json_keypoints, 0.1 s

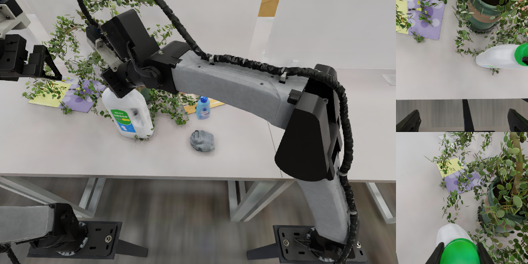R 349 228 246, 48 71 -51, 83 -56 1, 34. L 272 352 311, 44 -2 -90, 1 -100 2, 93. Camera -47 -2 566, 58 1 -82, 2 -100 0
{"right": {"points": [291.2, 141.9, 306.7, 326.5, 242.6, 245.5, 371.7, 212.5, 246.0]}, "left": {"points": [219.9, 353.6, 418.9, 272.7, 295.0, 312.3, 272.0, 408.1, 309.7]}}

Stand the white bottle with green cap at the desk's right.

{"right": {"points": [291.9, 137.6, 331.1, 340.4, 228.5, 268.6, 357.0, 217.4, 268.7]}}
